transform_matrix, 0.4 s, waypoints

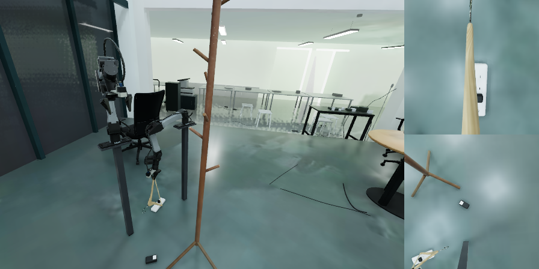R 281 -358 1178, 46 -1 -89, 0 -100 1, 93. L -38 -27 424, 8 -26 -96, -91 -41 3, 12. Camera 1148 -680 1417, -63 67 -38, 71 70 5
right matrix: 0.888 -0.003 0.459 0.281 0.001 -1.000 -0.009 -0.358 0.459 0.009 -0.888 1.178; gripper: 0.093
left matrix: 0.404 -0.911 0.081 -0.038 -0.874 -0.410 -0.260 -0.027 0.270 0.034 -0.962 0.424; gripper: 0.012

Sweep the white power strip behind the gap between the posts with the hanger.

right matrix: 0.888 -0.003 0.459 0.280 0.001 -1.000 -0.009 -0.358 0.459 0.008 -0.888 1.178
left matrix: 0.382 -0.916 0.121 -0.025 -0.872 -0.401 -0.282 -0.031 0.306 0.002 -0.952 0.424; gripper: 0.000
